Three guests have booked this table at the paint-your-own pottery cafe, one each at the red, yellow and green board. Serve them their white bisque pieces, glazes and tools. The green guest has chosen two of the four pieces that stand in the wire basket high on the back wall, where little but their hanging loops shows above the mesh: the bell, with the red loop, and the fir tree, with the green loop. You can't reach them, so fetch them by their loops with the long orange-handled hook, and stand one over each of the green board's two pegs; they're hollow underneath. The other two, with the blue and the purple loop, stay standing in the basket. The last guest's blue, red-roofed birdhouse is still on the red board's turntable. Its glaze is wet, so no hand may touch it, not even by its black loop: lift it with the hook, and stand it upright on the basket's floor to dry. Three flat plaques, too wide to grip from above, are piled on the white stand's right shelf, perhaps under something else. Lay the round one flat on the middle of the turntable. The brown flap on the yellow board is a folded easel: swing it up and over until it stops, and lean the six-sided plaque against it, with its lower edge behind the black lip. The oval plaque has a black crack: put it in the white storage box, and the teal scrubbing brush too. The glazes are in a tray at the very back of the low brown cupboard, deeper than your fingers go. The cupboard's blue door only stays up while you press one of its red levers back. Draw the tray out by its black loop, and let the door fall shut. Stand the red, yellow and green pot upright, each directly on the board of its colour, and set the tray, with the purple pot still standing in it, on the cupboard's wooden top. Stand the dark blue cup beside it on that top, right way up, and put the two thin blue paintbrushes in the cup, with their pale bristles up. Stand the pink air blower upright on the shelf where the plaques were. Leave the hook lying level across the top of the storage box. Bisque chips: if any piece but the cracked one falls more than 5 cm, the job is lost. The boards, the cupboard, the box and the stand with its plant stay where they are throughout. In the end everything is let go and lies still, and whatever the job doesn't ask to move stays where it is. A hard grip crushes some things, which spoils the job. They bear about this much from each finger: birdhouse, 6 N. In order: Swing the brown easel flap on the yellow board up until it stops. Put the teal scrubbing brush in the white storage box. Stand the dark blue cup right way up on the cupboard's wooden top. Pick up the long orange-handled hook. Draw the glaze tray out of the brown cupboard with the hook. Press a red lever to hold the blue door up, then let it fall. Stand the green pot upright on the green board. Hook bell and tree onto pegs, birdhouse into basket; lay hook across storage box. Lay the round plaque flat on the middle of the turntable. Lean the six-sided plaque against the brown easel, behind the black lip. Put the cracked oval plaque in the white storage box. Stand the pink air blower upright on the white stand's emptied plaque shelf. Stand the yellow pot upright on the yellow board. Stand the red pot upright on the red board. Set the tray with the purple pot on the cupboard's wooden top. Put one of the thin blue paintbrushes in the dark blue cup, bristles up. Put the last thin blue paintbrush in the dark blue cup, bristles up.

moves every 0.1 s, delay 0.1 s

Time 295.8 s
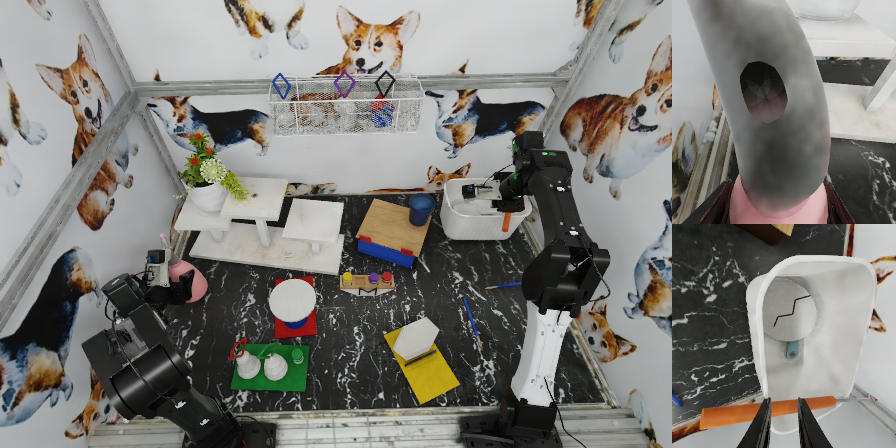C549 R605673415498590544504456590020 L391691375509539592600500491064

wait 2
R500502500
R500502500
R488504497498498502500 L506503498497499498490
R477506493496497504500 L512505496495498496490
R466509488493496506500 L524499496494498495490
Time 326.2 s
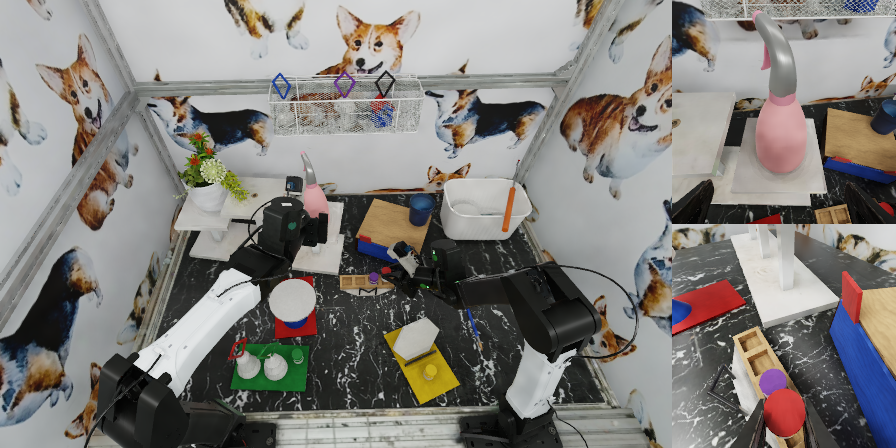C549 R527704379422544544550503587025 L476645385516539591599500483091

R453477503503499501490
R457491503501500501490
R470500505
R469507506498501500490
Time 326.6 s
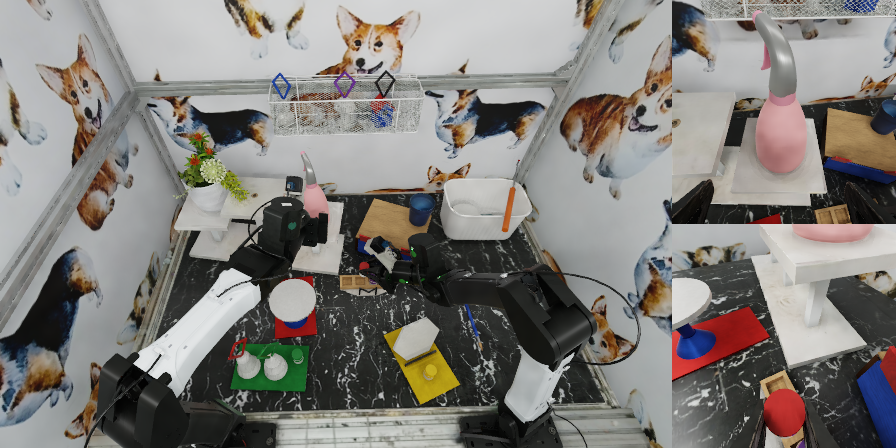C549 R512695377418541540544500590025 L476645385516539591599500483091

R466509505499500500490
R457509503500499500490
R465505503
R465506505501499501490
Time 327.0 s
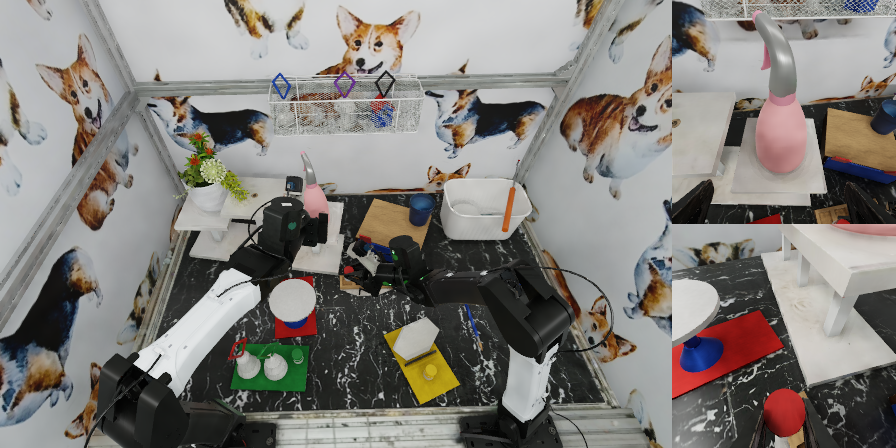C549 R501699376417543536540501591025 L476645385516539591599500483091

R464508507501498502490
R457512507501497502490
R465511504
R466514504499496501490
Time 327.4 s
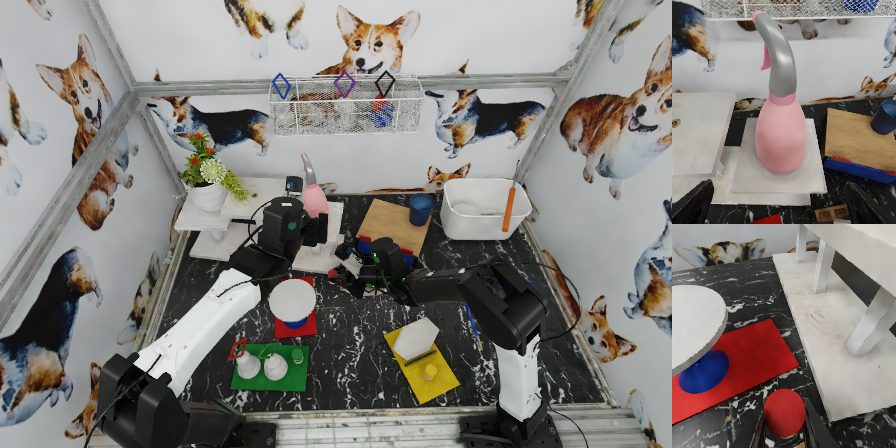C549 R490702375415542532535501593025 L476645385516539591599500483091

R466517507499495500490
R465519508498494500490
R464519506497492499490
R465516505497492498490
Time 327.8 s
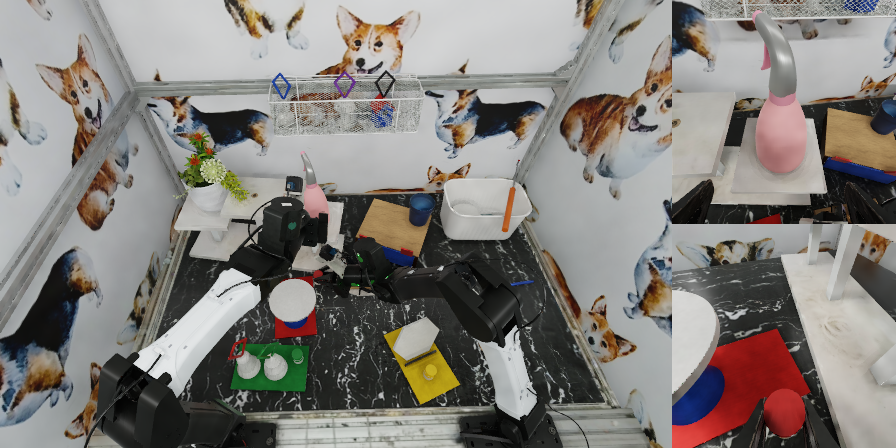C549 R481706378413542527531501595025 L476645385516539591599500483091

R473510504498494498490
R479509504500495499490
R482510505502496501490
R486517505
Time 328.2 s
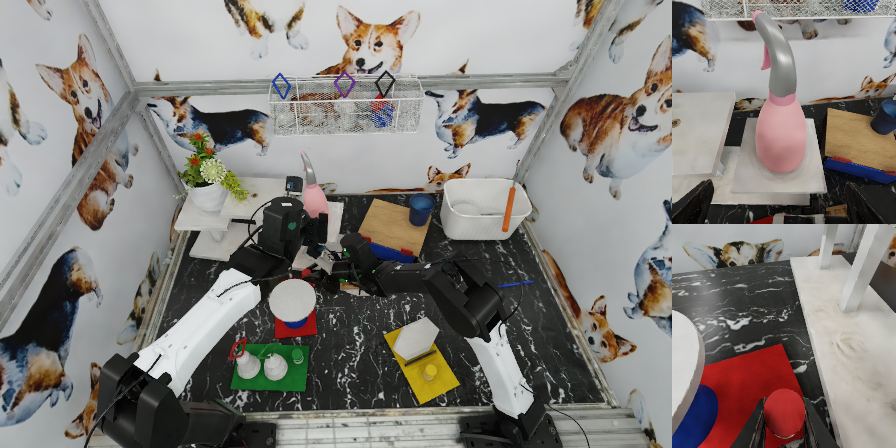C549 R472706380411541522525501597025 L476645385516539591599500483091

R491521502500499500490
R494519499
R494515499
R494515499500499500490
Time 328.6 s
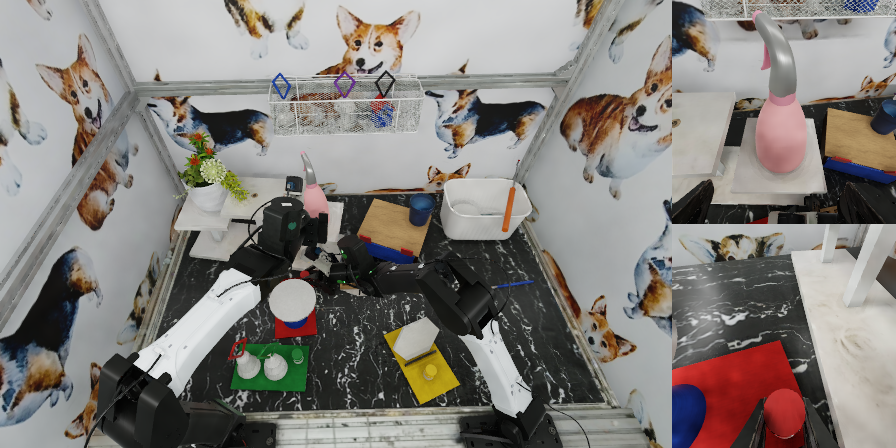C549 R472710381412541521524501597025 L476645385516539591599500483091

R495517498
R495516497
R495512498
R495510498
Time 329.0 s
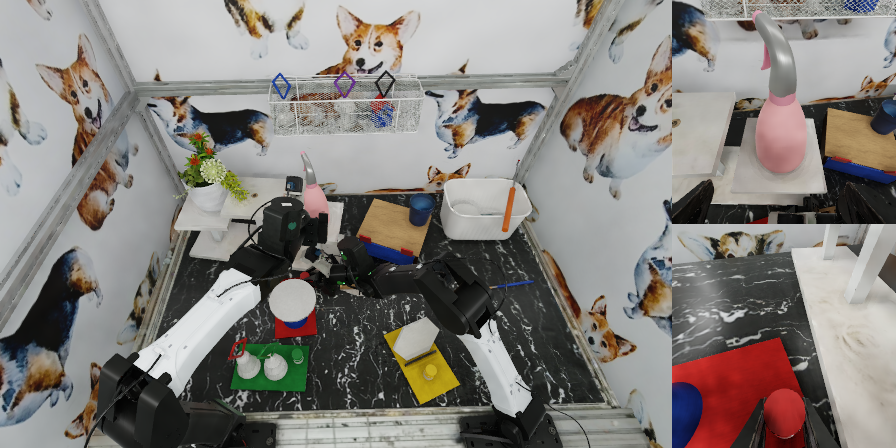C549 R472712381412542521524502597025 L476645385516539591599500483091

R495509498
R495507500500500500524
R495502502501501500524
R496498503501501500520
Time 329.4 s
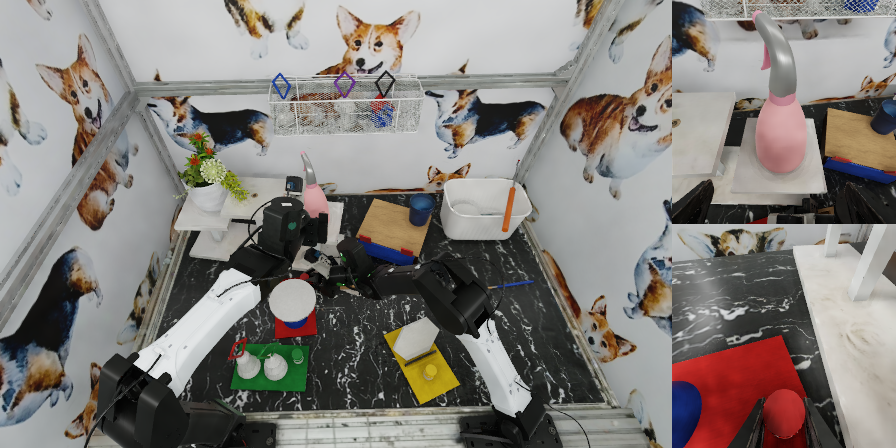C549 R471714380412542520523502597047 L476645385516539591599500483091

R497495504
R497496505
R497496505
R497496505
R498496505
R498499503
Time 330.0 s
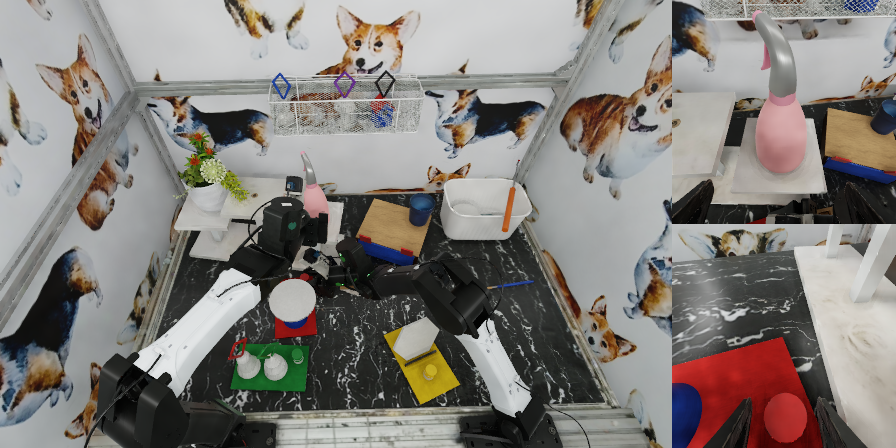C549 R471713380411541521523501597048 L476645385516539591599500483091

R500501502
R500502501
R500502501
R500502500
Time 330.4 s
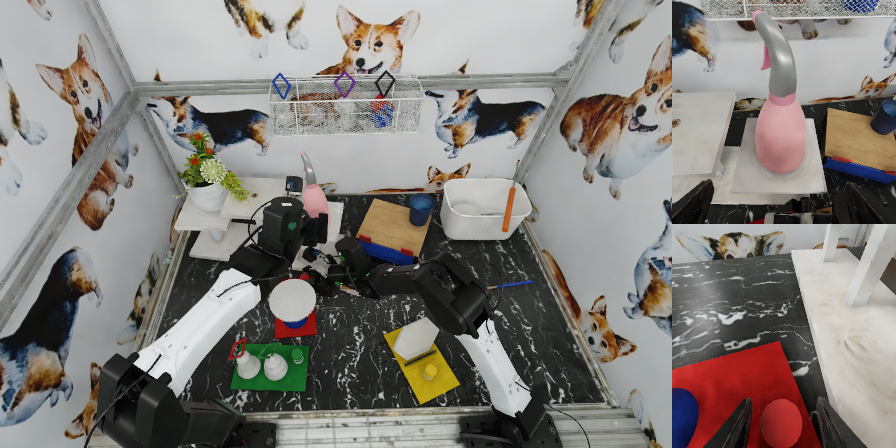C549 R470712381411541522524500597048 L476645385516539591599500483091

R501503499
R501504499
R501504499
R501503499
hold
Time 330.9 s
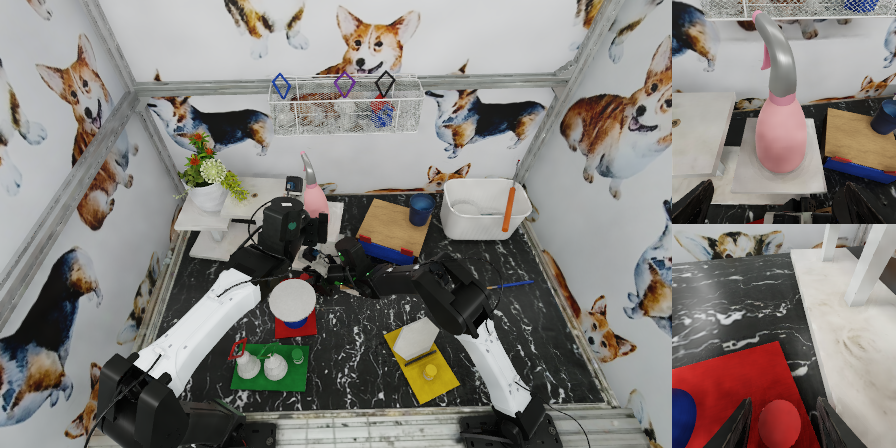C549 R470712381412541522524500597048 L476645385516539591599500483091

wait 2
R508496498500499501500
R515491497501498501500
R528487492
R537476489501498501500
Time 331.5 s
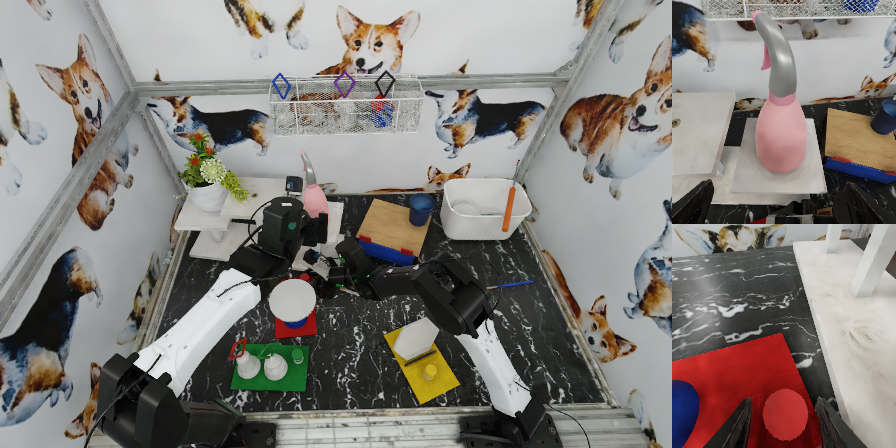C549 R472716379412544520524502597048 L476645385516539591599500483091

R536463493502499503500
R537465492502499497500
R538476488500498490500
R536487484498497487500
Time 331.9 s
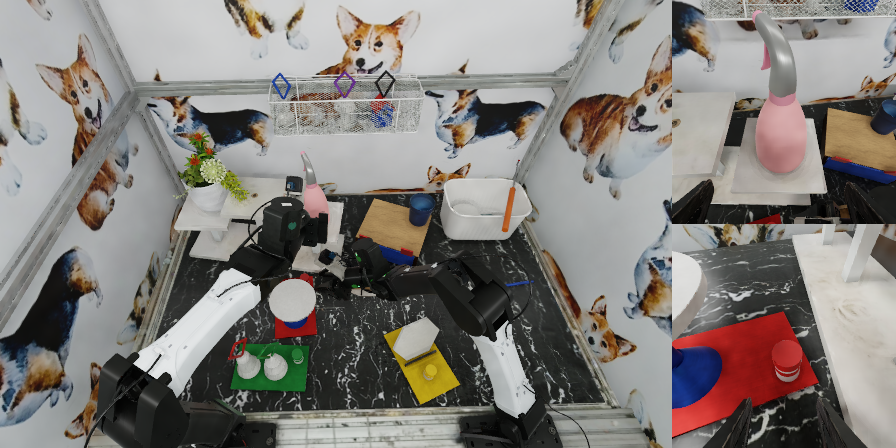C549 R483711377414547520524503597048 L476645385516539591599500483091

R540486487498496483500
R545485490498495480500
R539485493499495484500
R540481497500495484506
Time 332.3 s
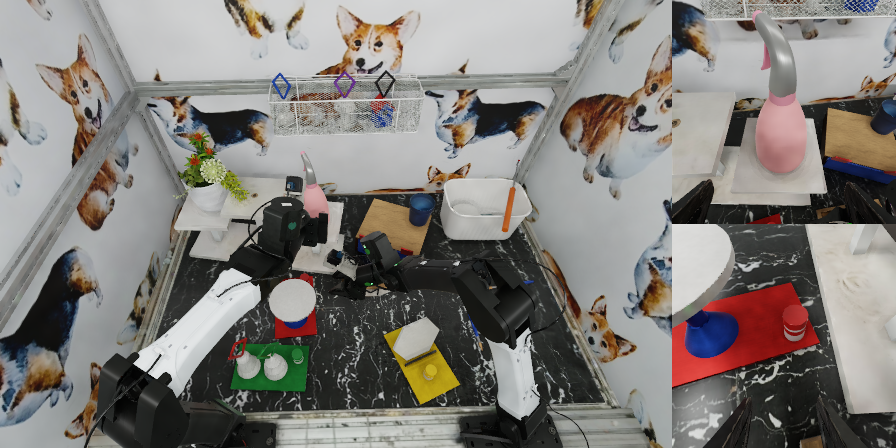C549 R494709373422561515521502598048 L476645385516539591599500483091

R544481497500494482506
R540483497500495484500
R544481498500494483500
R547482497500493482500
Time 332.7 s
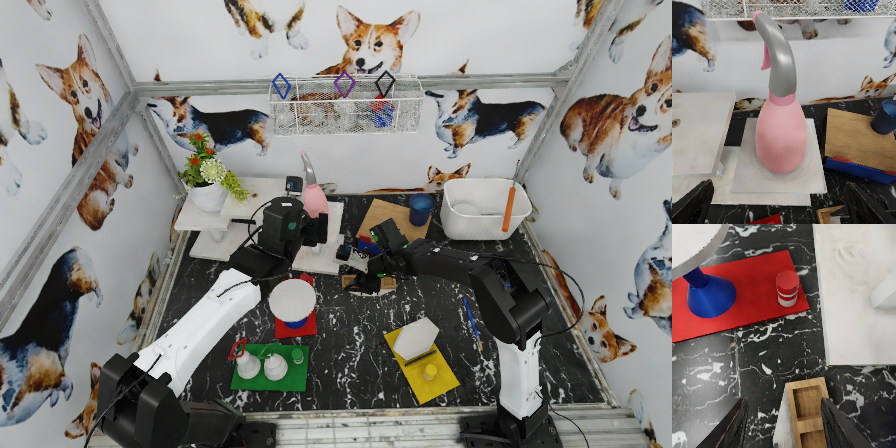C549 R504706374432572511517500599053 L476645385516539591599500483091

R542483496500494484500
R546486498499494482500
R546489497498494481500
R539489497498494484500
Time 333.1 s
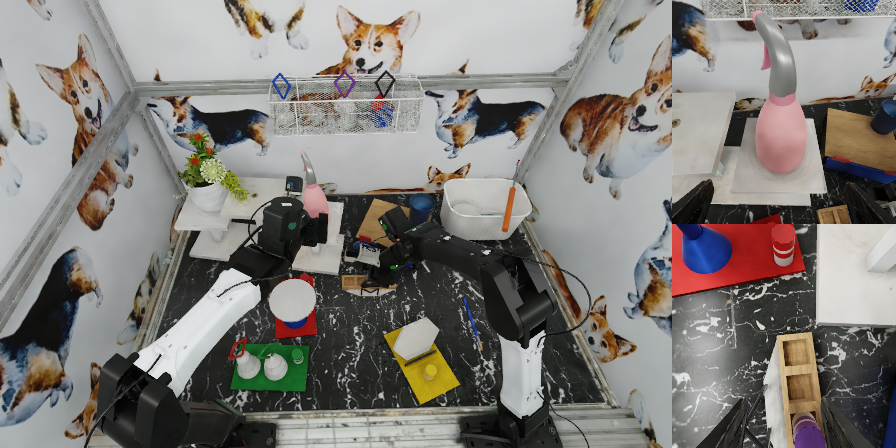C549 R516704376444583508512498599053 L476645385516539591599500483091

R537495498498495485500
R534502496496495486500
R531505498496496487500
R523504497497497490500
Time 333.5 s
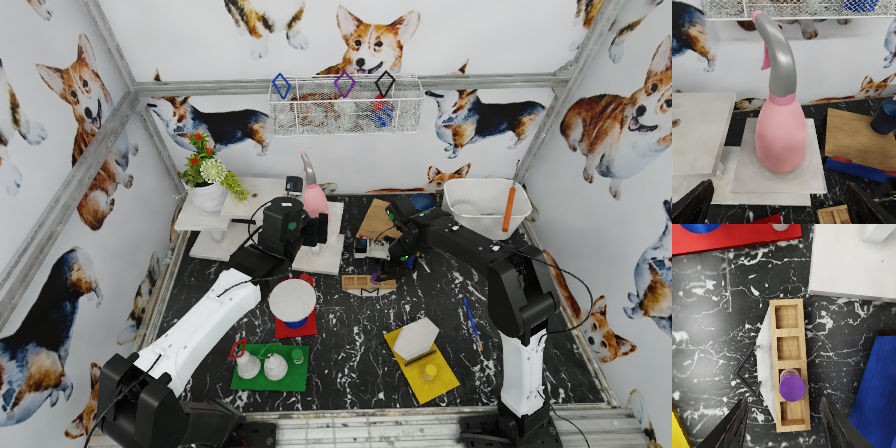C549 R524701378455589507507496600053 L476645385516539591599500483091

R520506496497498491500
R517505497497498492500
R516505500497498493500
R515505500497498494500
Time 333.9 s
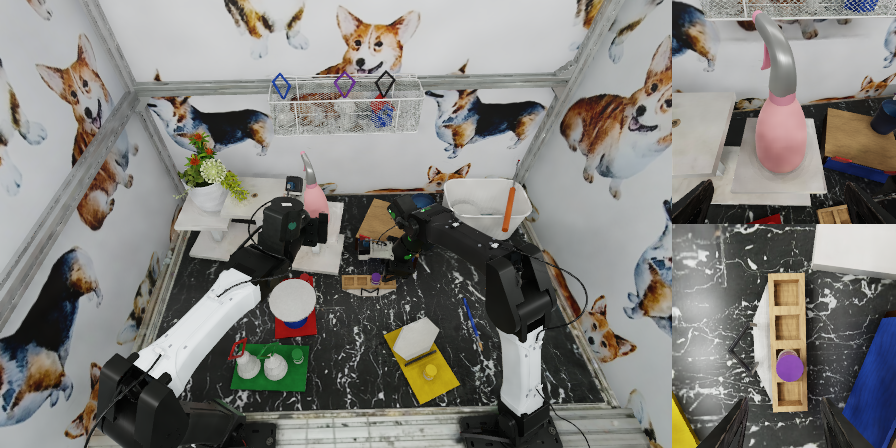C549 R529702379462592505504496600053 L476645385516539591599500483091

R515505499497498494500
R514506498497498494500
R512505498497498494500
R511504498498499495500
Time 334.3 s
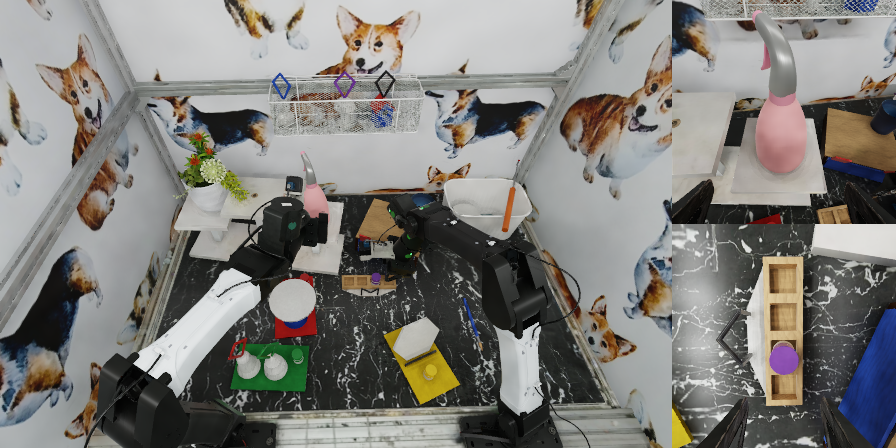C549 R531704380467594504502496600053 L476645385516539591599500483091

R509502498498500496500
R508500497498500498500
R507500496497500498500
R506500496
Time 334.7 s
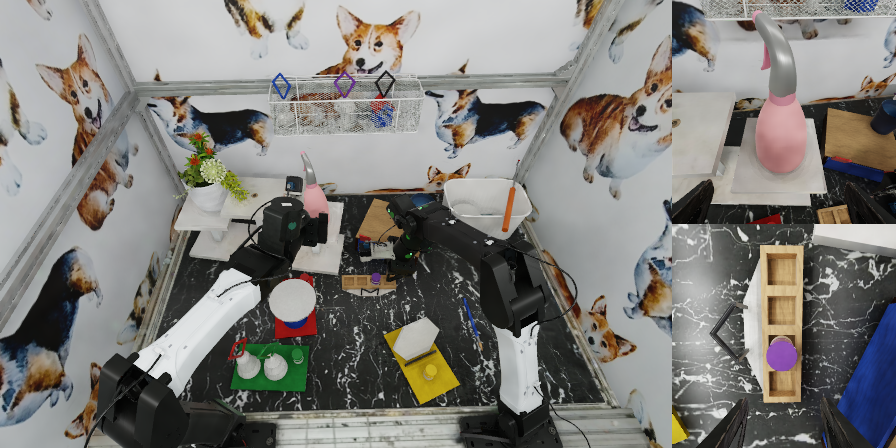C549 R532705380469595504502496600053 L476645385516539591599500483091

R506499496
R506500497
R504500498
R502500499
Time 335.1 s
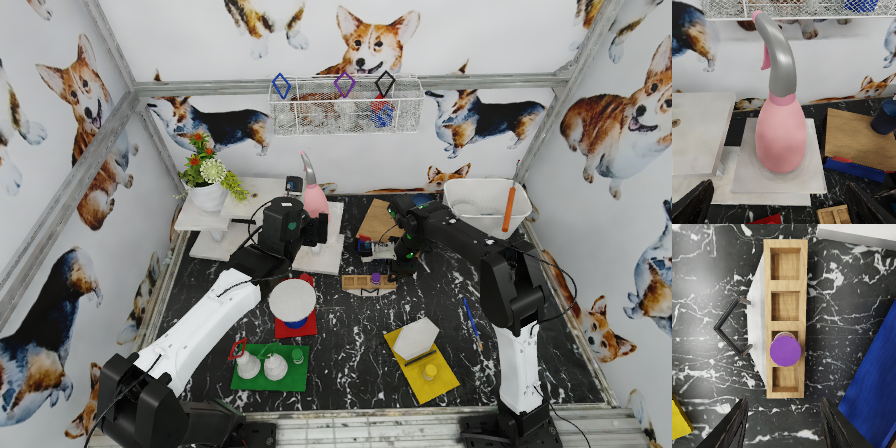C549 R533705380470595502502498600053 L476645385516539591599500483091

hold
hold
hold
R498504501
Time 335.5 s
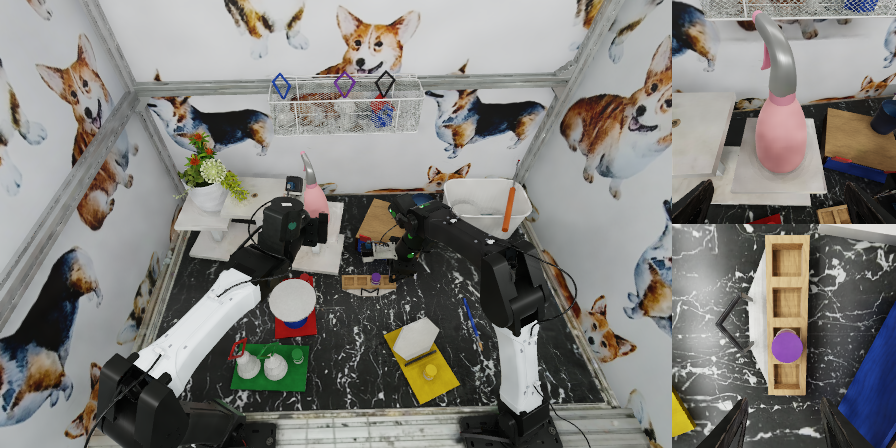C549 R534705379471596502502499600053 L476645385516539591599500483091

R496509502501500501500
R494512501
R494514500
R495517498
R494519497
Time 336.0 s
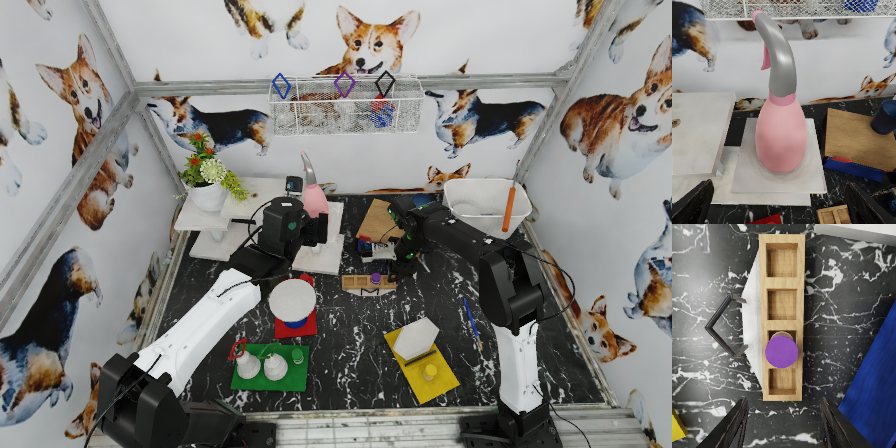C549 R533707380470595503502498600053 L476645385516539591599500483091

R494519496
R493519496
R493518496500501499500
R494518497
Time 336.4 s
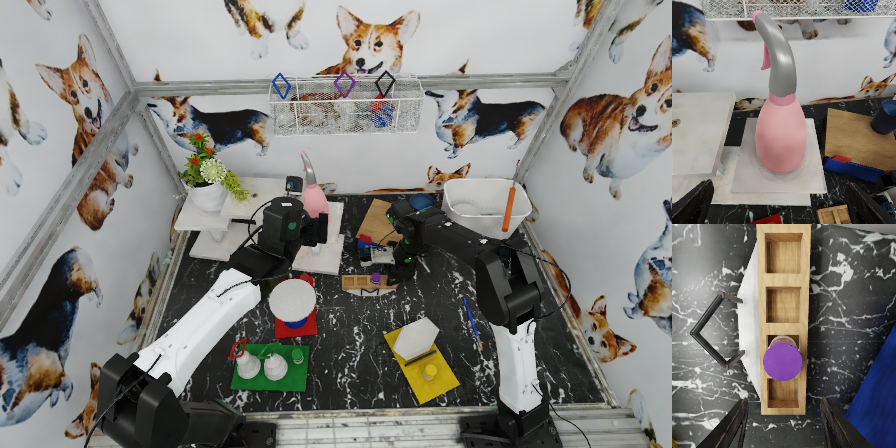C549 R532711380470595502501498600053 L476645385516539591599500483091

R495518497
R496518497
R497517496
R497518494498501500500
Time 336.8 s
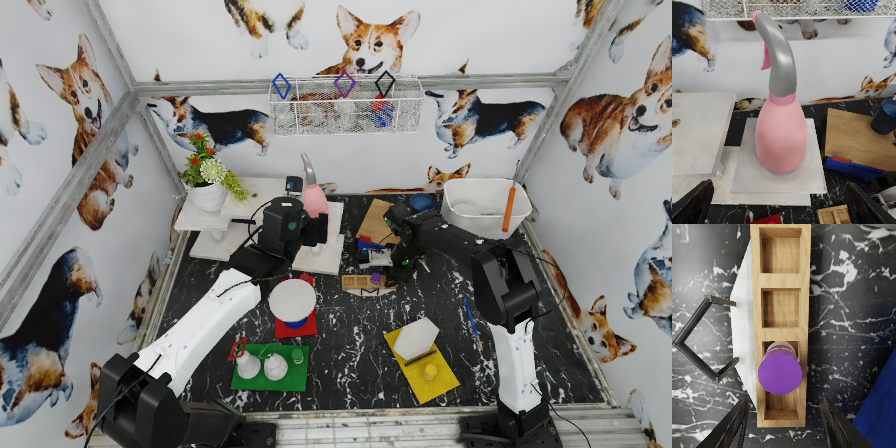C549 R532713381471596504502497600053 L476645385516539591599500483091

R497518493
R497518492497501500500
R497518492497501500500
R497518492497501500500
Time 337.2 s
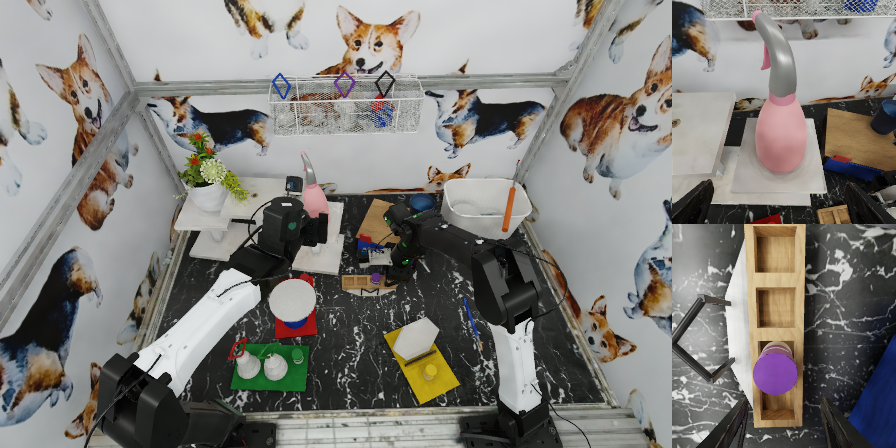C549 R532713381471596505502496600053 L476645385516539591599500483091

R497518491496500500460
R497518491496500500460
R497518490496500500466
R497518490496500500486
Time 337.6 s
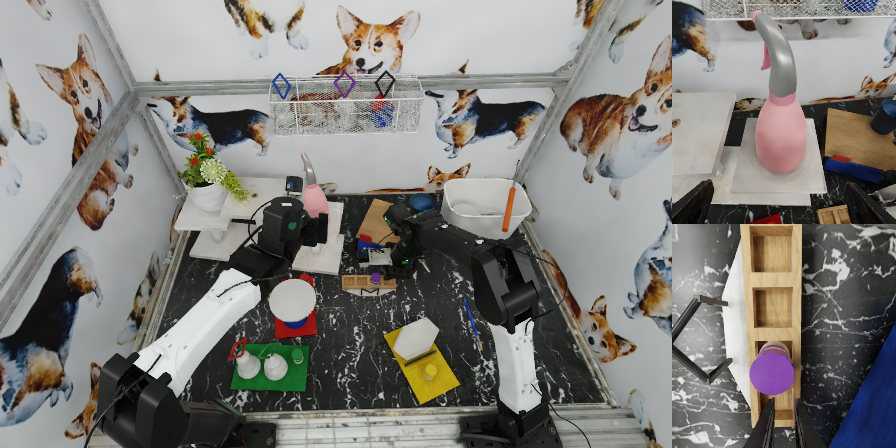C549 R532713382471596506503495600003 L476645385516539591599500483091

R497518490496500500500
R497518490495500500500
R497518489495500500500
R497518489495500500500
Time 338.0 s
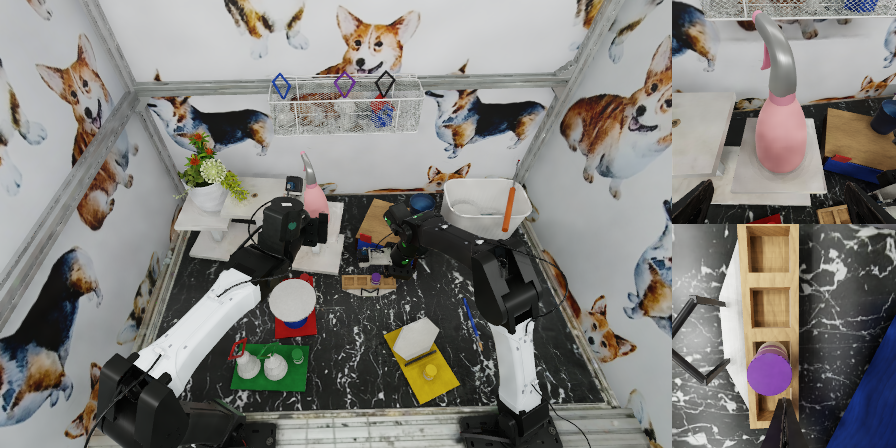C549 R532713382471596507503494600000 L476645385516539591599500483091

R497518489495500500500
R497518489495499500500
R497518489495499500500
R497518489495499500500
R498508485495499500500
R498498482494499500500
R498497482495499500500
R497494484496500501500
R498494488497500501500
R499493491
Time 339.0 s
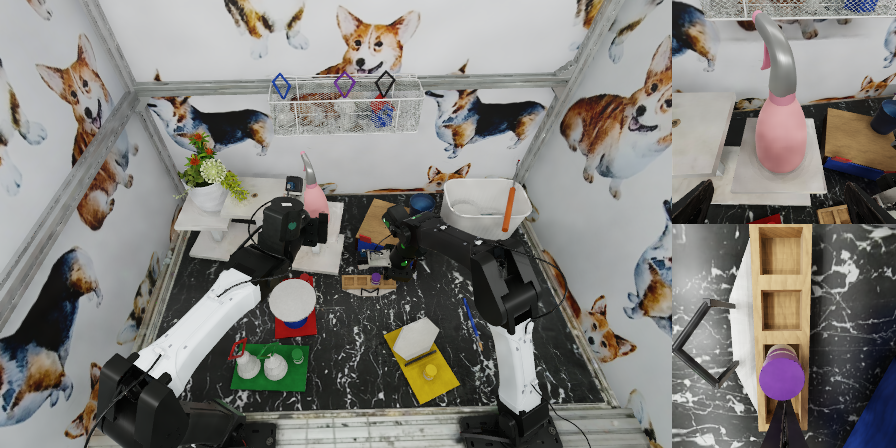C549 R531714380472596504502496600000 L476645385516539591599500483091

R498492492
R498492494
R497492494
R497491495
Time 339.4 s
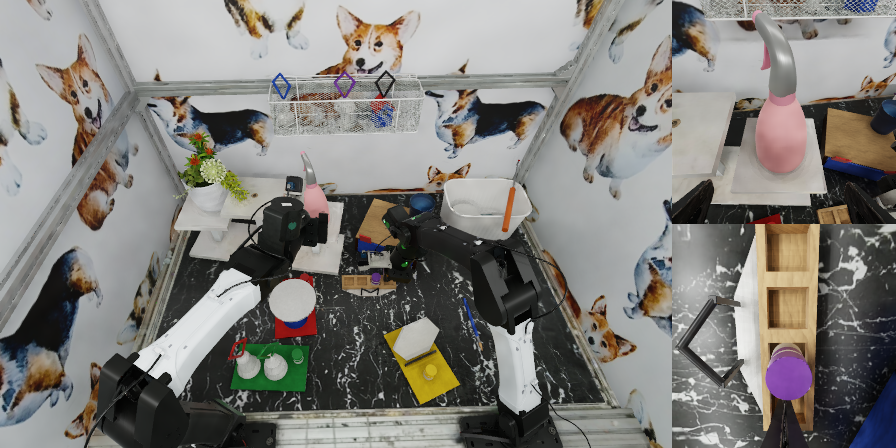C549 R532714379472596503502498600000 L476645385516539591599500483091

R497491495
R498491497
R499491499
R499492501
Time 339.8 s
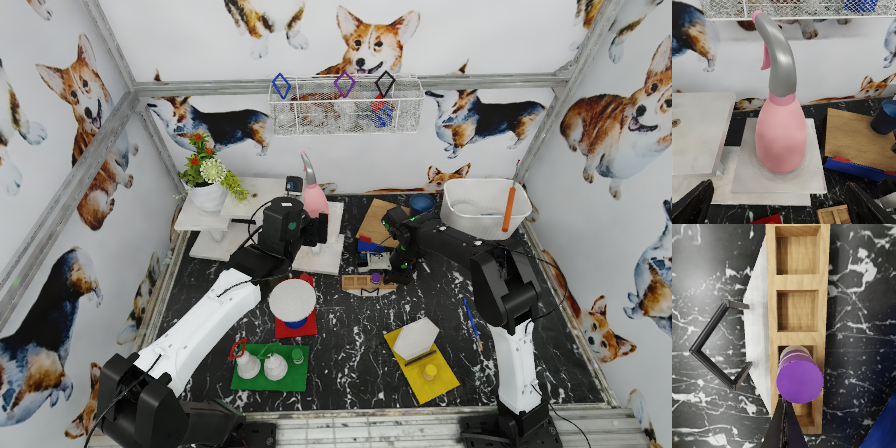C549 R531714378472596501503500600000 L476645385516539591599500483091

R499494502
R500498501
hold
hold
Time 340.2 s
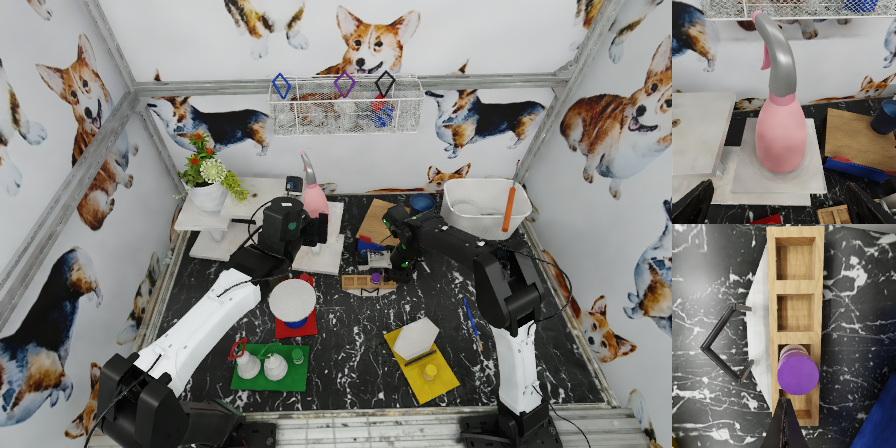C549 R531712378471596502503499600000 L476645385516539591599500483091

R506502500500500499514
R512503499501500498510
R514503497500500497517
R514502497501500497509
R511499501502500498511
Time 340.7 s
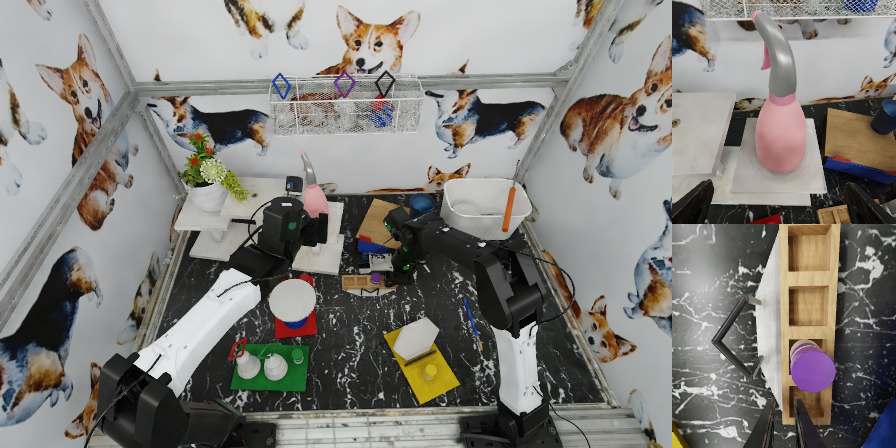C549 R532713375472596500503500600017 L476645385516539591599500483091

R510499502502500498506
R510500506503500498500
R511502507503500498500
R508509507502500498500
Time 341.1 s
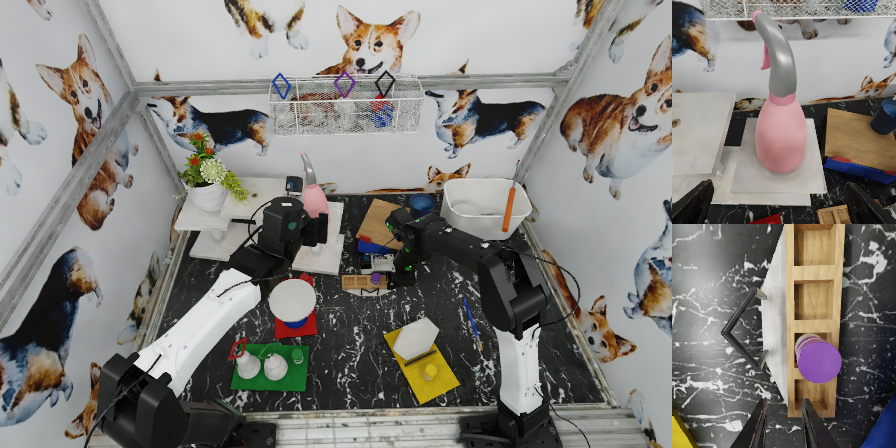C549 R533712374472596500503500600025 L476645385516539591599500483091

R504514507
R500517506
R498520505
R500519504
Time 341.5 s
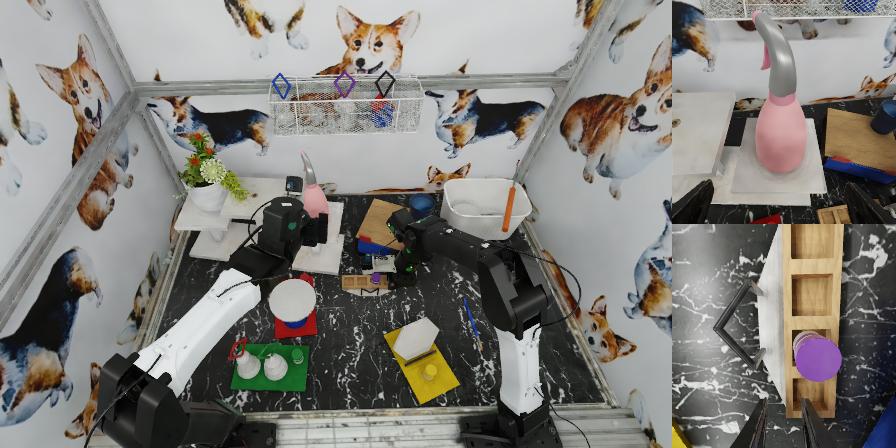C549 R534714375472596502504499600025 L476645385516539591599500483091

R500518503
R501518502
R502517502499500497500
R503516501499500497500
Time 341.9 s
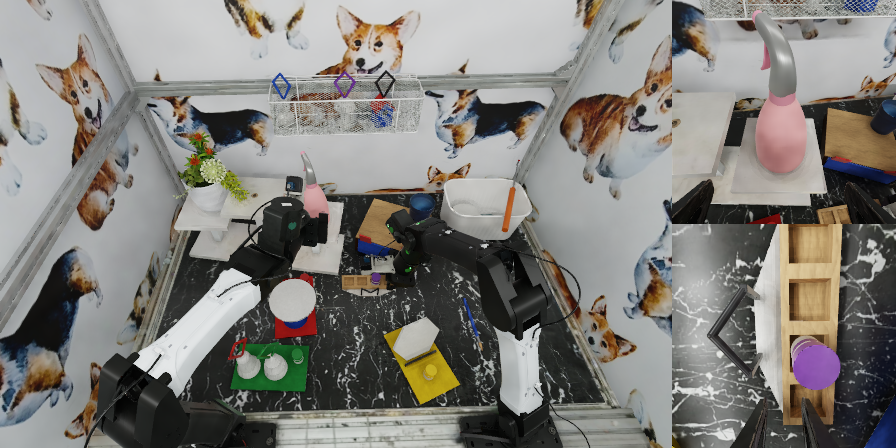C549 R533714375471596503503498600025 L476645385516539591599500483091

R503517501499500497500
R503516501499500497500
R503515500499500497500
R502510500499500498475
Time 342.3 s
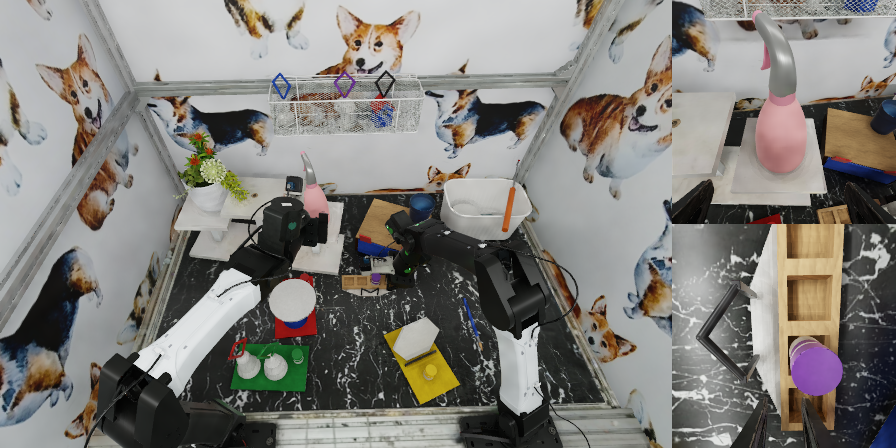C549 R533717376472596503503498600025 L476645385516539591599500483091

R501505500500499499475
R500501501500499500491
R500500501500499500495
R500500501500500500495
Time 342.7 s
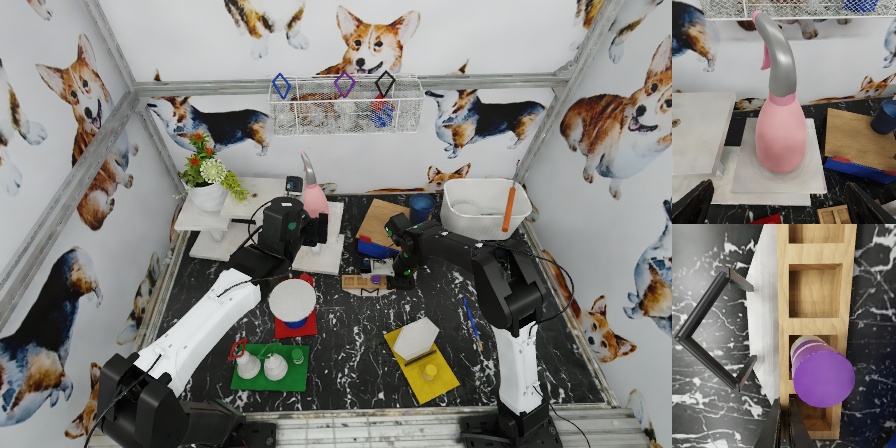C549 R534718376473596502503499600005 L476645385516539591599500483091

R500500500500500500495
hold
R500500501
hold
R500501500
R500491498
R501481496499500499495
R500479497
R499477499501500500495
R497479502502500502495
R496481503503500503495
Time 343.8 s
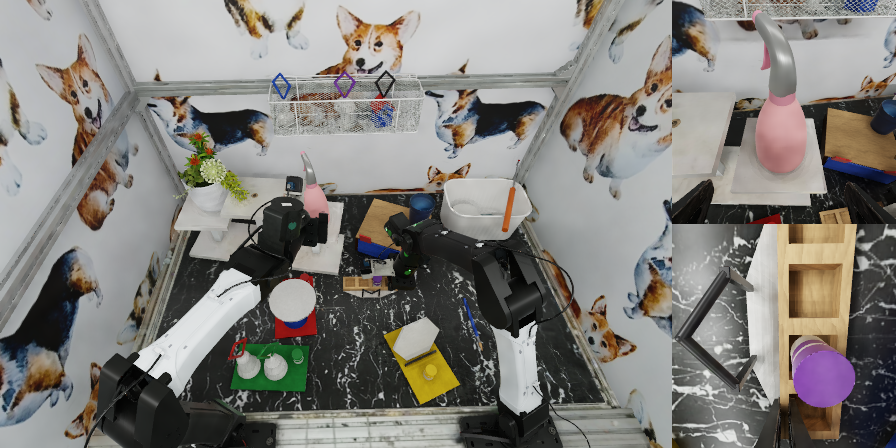C549 R535717374476597500503501600006 L476645385516539591599500483091

R495480505504500503495
R495480505504500503495
R495480505504500503495
R495480505504500504495
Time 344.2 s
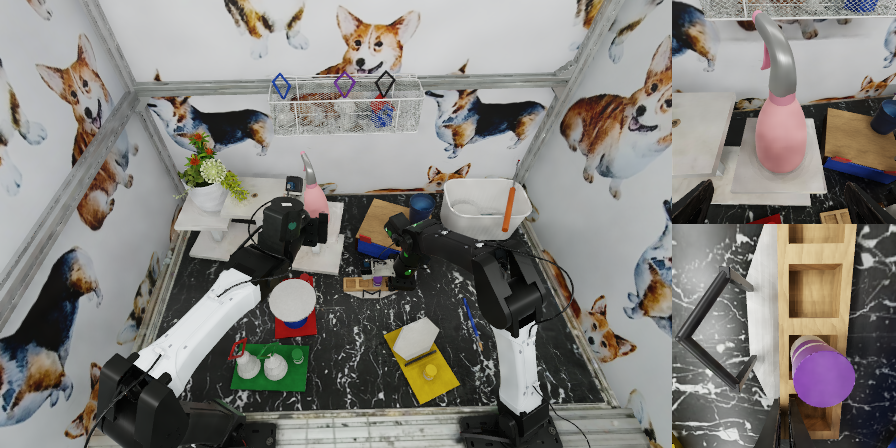C549 R535717374476597499503502600006 L476645385516539591599500483091

R495481505504500504495
R495483504503500503495
R496487504503500503495
R497494502
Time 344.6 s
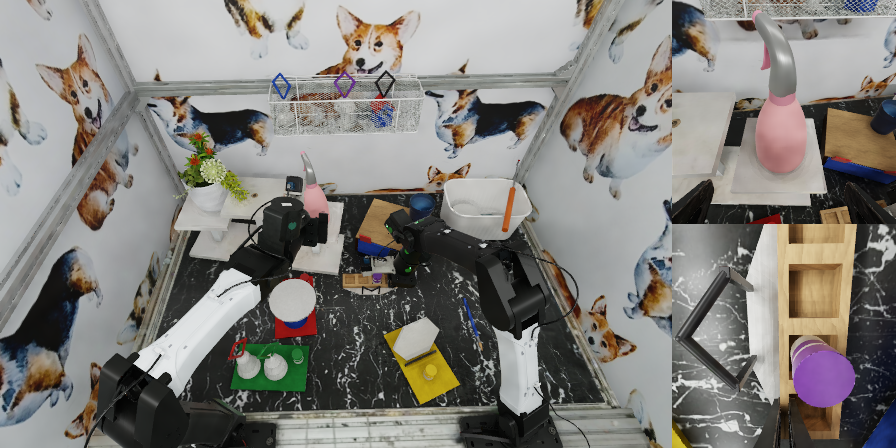C549 R534713375475597502503499600006 L476645385516539591599500483091

hold
R499503498
R500503498
R500503497
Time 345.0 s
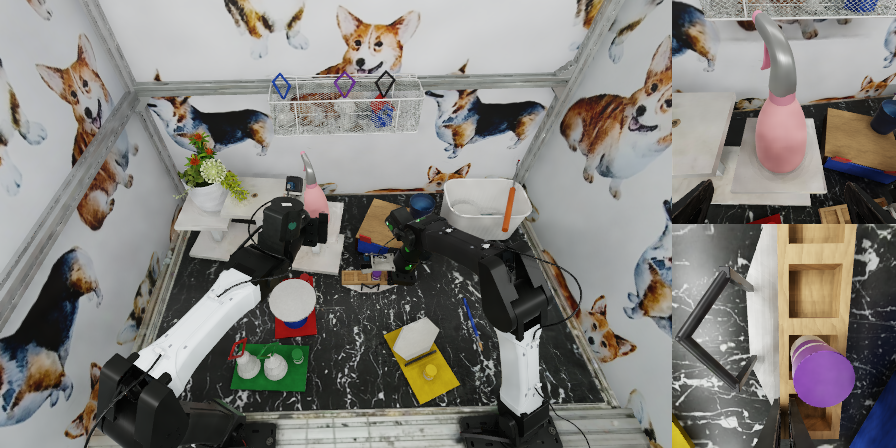C549 R534712375474596503503497600006 L476645385516539591599500483091

R501503498
R501503498
R501503498
R501503498
